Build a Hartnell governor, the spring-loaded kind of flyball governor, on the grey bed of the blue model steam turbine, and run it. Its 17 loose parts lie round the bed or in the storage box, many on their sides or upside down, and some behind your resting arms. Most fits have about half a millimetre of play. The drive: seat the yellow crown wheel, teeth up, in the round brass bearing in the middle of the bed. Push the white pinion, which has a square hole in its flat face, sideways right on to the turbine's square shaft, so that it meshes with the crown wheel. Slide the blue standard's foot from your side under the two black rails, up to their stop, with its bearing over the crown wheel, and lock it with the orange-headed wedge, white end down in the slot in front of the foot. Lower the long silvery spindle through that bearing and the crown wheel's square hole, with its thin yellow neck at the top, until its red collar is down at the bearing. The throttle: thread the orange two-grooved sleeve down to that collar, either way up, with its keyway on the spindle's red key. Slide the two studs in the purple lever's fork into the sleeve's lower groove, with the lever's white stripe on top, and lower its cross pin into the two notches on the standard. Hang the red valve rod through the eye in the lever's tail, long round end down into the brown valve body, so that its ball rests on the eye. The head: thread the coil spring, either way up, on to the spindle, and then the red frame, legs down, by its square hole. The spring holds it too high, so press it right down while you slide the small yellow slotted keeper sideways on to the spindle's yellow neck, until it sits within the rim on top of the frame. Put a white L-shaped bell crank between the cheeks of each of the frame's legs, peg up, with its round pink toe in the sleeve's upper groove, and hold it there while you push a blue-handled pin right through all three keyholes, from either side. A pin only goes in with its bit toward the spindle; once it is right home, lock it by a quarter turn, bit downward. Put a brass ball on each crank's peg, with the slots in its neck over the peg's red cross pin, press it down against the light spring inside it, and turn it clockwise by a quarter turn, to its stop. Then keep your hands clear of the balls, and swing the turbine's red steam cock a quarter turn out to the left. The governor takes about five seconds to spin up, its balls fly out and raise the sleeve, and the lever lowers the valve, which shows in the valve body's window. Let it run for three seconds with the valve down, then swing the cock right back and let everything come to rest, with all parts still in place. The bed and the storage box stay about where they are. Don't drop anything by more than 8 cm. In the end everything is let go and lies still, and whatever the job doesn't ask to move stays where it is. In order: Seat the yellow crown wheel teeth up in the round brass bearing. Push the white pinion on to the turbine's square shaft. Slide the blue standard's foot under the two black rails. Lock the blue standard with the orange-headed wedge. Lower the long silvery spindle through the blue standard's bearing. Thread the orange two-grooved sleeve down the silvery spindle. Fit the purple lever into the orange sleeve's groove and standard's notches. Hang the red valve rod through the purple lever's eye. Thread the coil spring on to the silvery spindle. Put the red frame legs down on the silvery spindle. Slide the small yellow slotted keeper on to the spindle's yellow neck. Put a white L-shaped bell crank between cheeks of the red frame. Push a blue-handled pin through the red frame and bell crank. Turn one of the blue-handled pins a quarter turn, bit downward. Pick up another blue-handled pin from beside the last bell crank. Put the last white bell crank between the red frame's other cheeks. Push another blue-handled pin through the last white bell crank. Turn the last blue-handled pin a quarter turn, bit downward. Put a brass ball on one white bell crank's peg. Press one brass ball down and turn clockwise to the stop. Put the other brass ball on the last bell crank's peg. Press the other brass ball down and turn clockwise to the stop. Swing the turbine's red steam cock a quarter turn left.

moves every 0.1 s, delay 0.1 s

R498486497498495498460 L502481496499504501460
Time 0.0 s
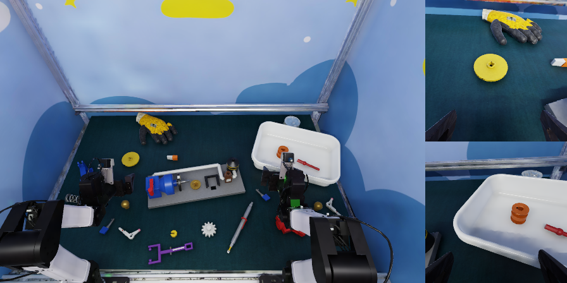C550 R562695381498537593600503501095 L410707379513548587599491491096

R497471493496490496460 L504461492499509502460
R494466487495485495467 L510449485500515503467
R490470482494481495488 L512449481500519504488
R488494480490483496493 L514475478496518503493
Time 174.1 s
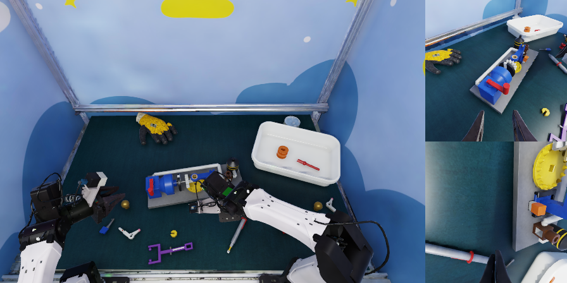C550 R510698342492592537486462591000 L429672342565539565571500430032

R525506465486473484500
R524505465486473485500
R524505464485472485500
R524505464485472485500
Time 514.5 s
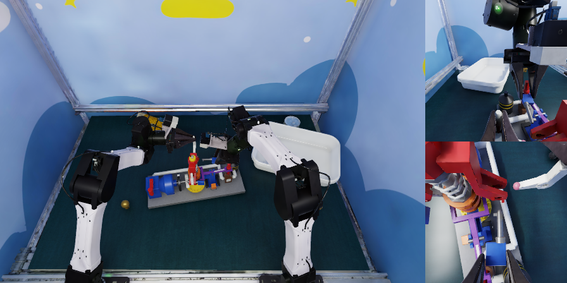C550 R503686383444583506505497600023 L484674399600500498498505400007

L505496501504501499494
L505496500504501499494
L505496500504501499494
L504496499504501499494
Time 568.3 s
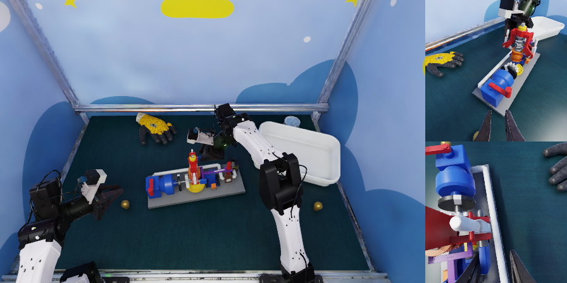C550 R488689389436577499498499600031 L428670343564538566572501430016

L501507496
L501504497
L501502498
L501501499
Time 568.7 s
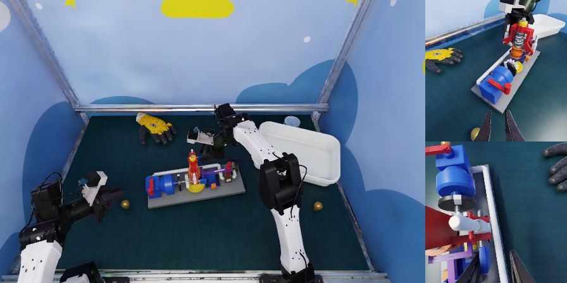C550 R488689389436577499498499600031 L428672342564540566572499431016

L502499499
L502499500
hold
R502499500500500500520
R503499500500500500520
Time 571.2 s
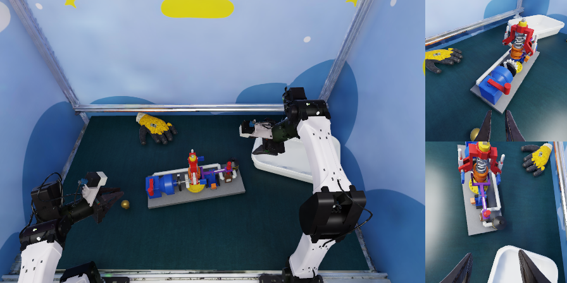C550 R533656375442579520498475597051 L428672342564539566572499430016

R500513448488496505500
R498514448487497507500
R497514447486498509500
R496512450486498509500
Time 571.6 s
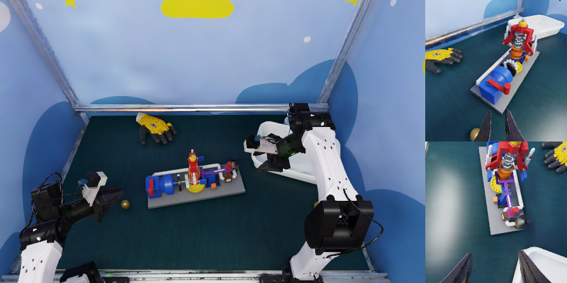C550 R535662362439579508497487599051 L428672342564539566572499430016

R501514452486501509500
R506517455487504509500
R509518457488506509500
R516519468492509507500
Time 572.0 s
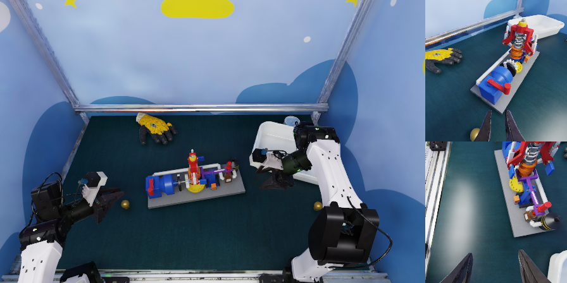C550 R538669350434575500501501600051 L428672342564539566572499430016

R521519478496512505500
R523519485498512503500
R527518493502513500500
R530517498504513498500
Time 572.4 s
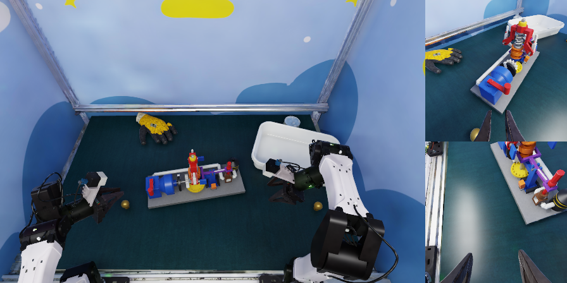C550 R547676345431572505515508599051 L428672342564539566572499430016

R529515500505512496500
R531515501505511494500
R534516502505511492500
R534516501504511491500
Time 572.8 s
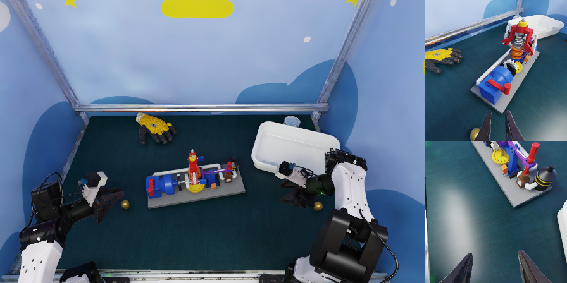C550 R558681347434573519531503595051 L428672342564539566572499430016

R536516499503511490500
R537516498503511489500
R536515497503511490500
R537516495502511489500
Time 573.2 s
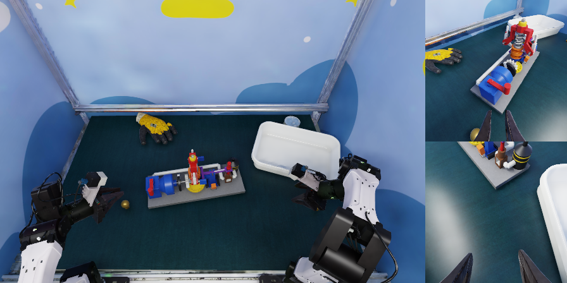C550 R571685349443576531544496590051 L428672342564539566572499430016

R538516494502512489500
R537515493501511489500
R537516491501512489500
R538517490501512489500
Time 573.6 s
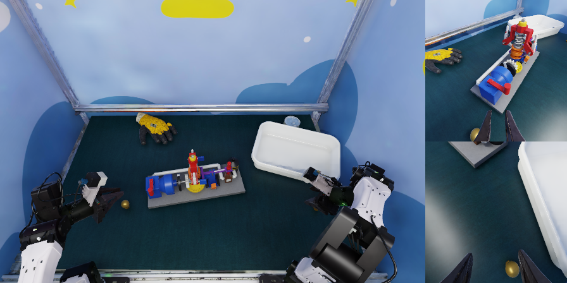C550 R584689349455579541556489582051 L428672342564539566572499430016

R536518489500512489500
R533520490500511489500
R527521491499509490500
R522520491499508492500
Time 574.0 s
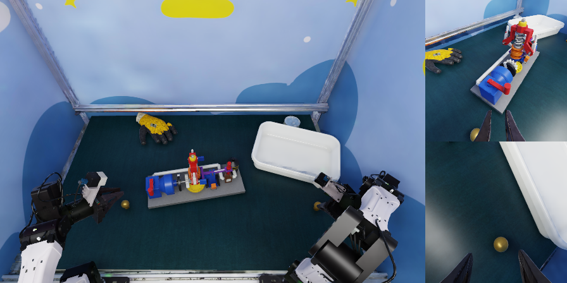C550 R596694347468582548565482574051 L428672342564539566572499430016

R518518493499507493500
R514516494499506495500
R509513494498505497500
R504513496497503498500
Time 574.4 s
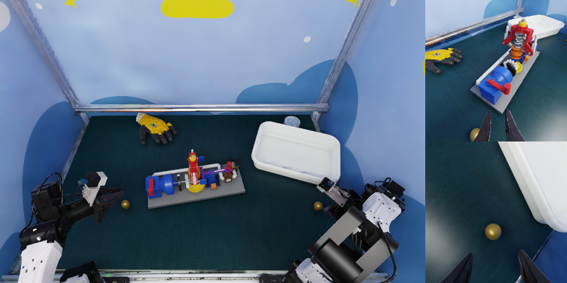C550 R602698346477583551568476569051 L428672342564539566572499430016

R499514497497502499500
R496516497497502500500
R494516497497502501500
R495516498497502501500
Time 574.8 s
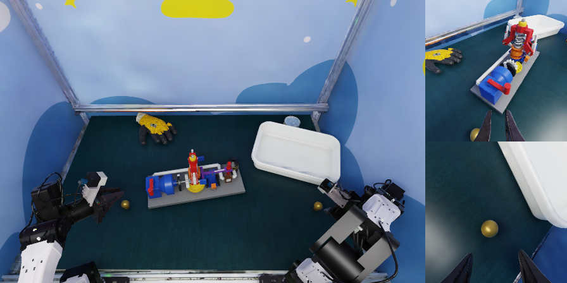C550 R604700346479583552569475568051 L428672342564539566572499430016

R495515498497501501500
R494512498497501500500
R493509497497500500500
R493507497497500500500
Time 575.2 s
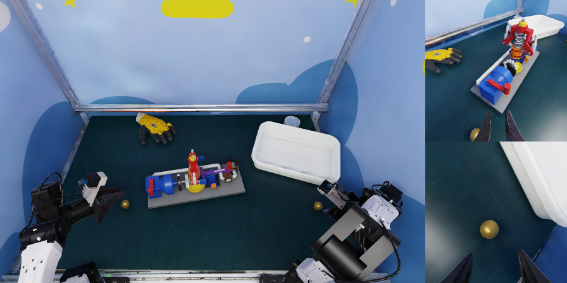C550 R604703346479583552569475568051 L428672342564539566572499430016

R493506496497500501500
R493506496496500501500
R493506496496500501500
R493505496497501501500
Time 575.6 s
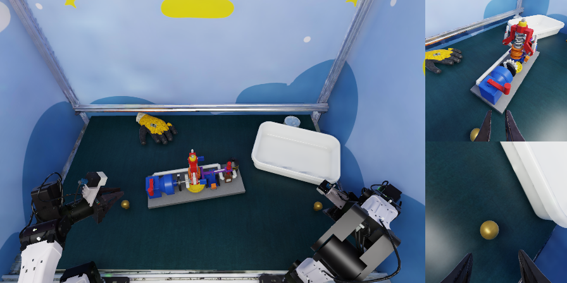C550 R604703346479583551569475568051 L428672342564539566572499430016

R496504496
R498501498
R500498500
R500497501
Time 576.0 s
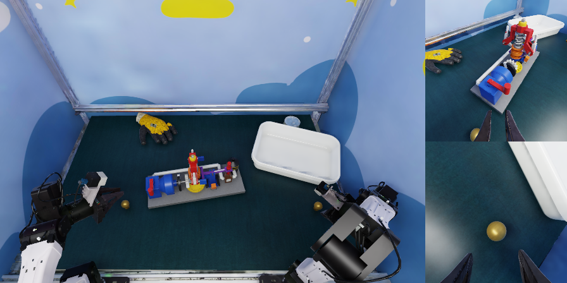C550 R602705345478584549570478568051 L428672342564539566572499430016

R500497501
R500497501
R501498500
hold
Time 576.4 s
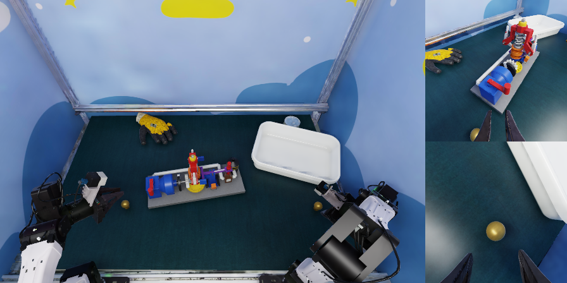C550 R602704345479584549570478568051 L428672342564539566572499430016

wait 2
R498508505499503502500
R497514508499507505500
R497515508498507505500
R498516508498506504500
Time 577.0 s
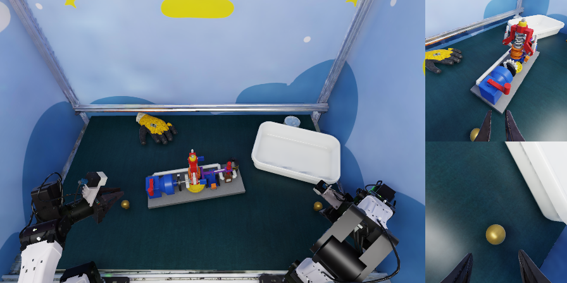C550 R601706347479584550572479566051 L428672342564539566572499430016

R499516509499504502500
R499517509
R500516507
R501514507
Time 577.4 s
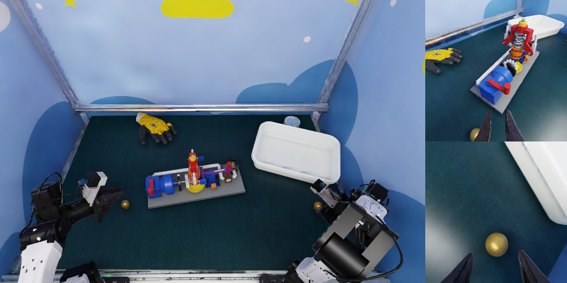C550 R600709349479584550574480564051 L428672342564539566572499430016

R501513506
R500513506
R499514505
R499513504
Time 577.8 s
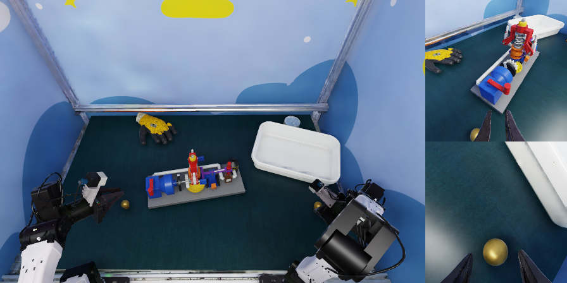C550 R600712350479584550575481564051 L428672342564539566572499430016

R500510503
R501508502
R501506501
R500507500
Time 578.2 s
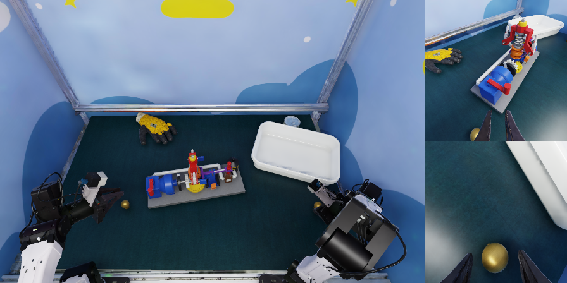C550 R600713351480584550575480563051 L428672342564539566572499430016

R500507500
R500507500
R499505499
R500503500
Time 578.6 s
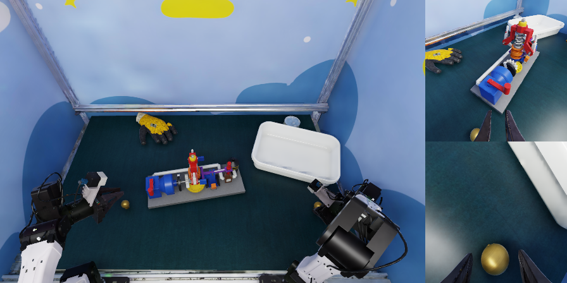C550 R600714351479584550575481563051 L428672342564539566572499430016

R500501500
hold
hold
R499500500500500500460
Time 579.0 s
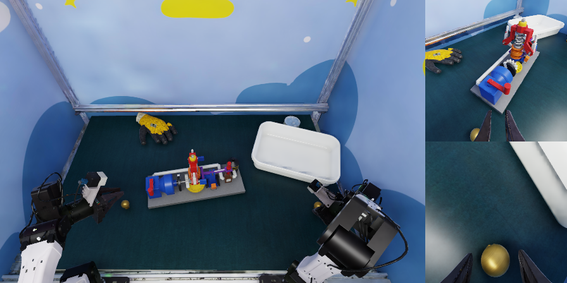C550 R600715351479584549575482563051 L428672342564539566572499430016

R500500500500500500460
R500500500500500500467
R500500500500499500470
R500500500500499500470
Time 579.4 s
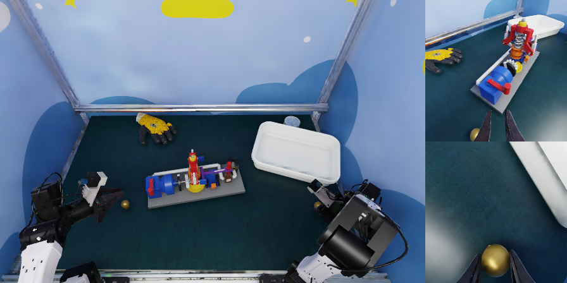C550 R600715351479584549575482563030 L428672342564539566572499430016

R500500500500500500470
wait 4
R495481505500497501490
R491462511499494501490
R484455521500492500490
R479456528501491499490
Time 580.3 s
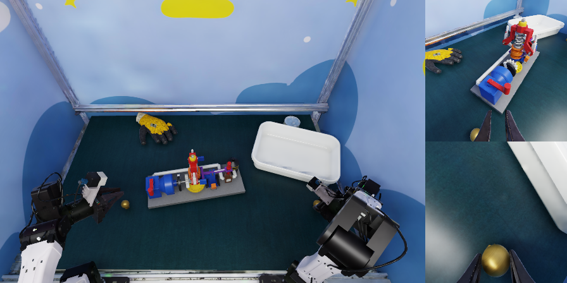C550 R598711353477585547573483566030 L428672342564539566572499430016

R474463528501492500490
R478473519499495502490
R479473518500496502490
R477473519500496501490
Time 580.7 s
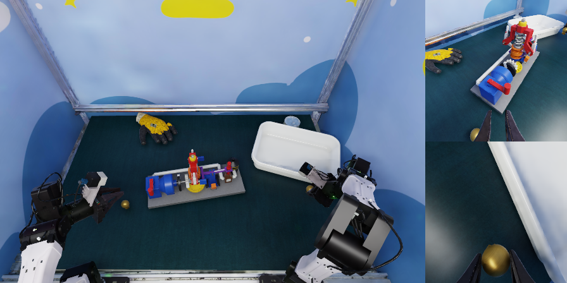C550 R590701362472585545565482574030 L428672342564539566572499430016

R472471522500494501490
R469471523500493501490
R469472521499494501490
R469474518499494502490
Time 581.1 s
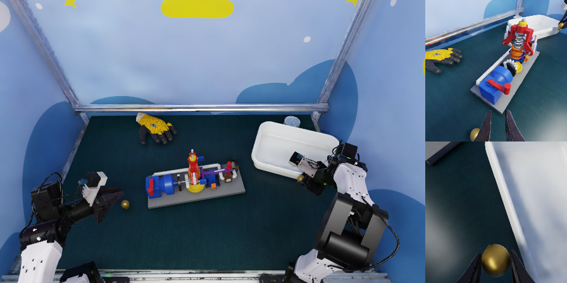C550 R581694369468585542558482580030 L428672342564539566572499430016

R467475516499494502490
R465475515499494501490
R464475514499494501490
R463475513500494501490
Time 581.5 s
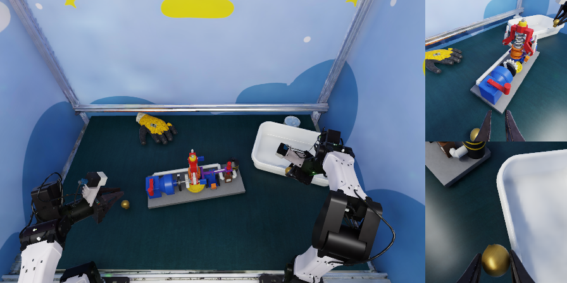C550 R569689374463586536550485586030 L428672342564539566572499430016

R464476511500494501490
R464476510500494501490
R462476508500494501490
R461476507500494501490
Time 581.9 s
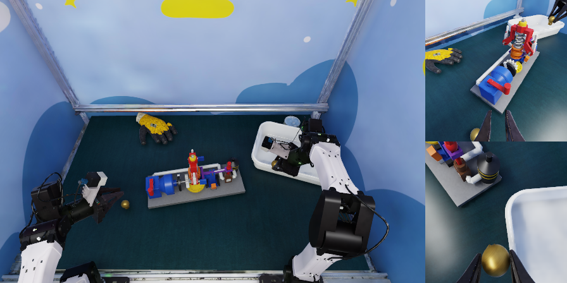C550 R556683377460586532541486590030 L428672342564539566572499430016

R461477505500494501490
R461477504500495501490
R461477502500495501490
R462477501501495501490
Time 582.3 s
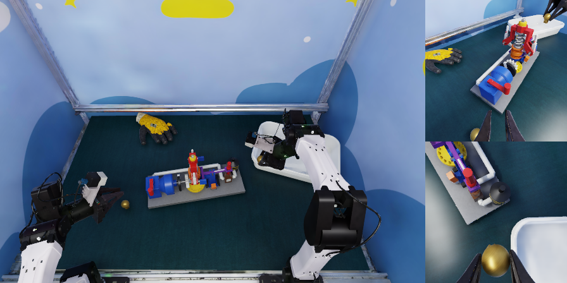C550 R542678378457586527532487594030 L428672342564539566572499430016

R461477499501494502490
R461478497501494502490
R461478496501495502490
R461478493501495501490
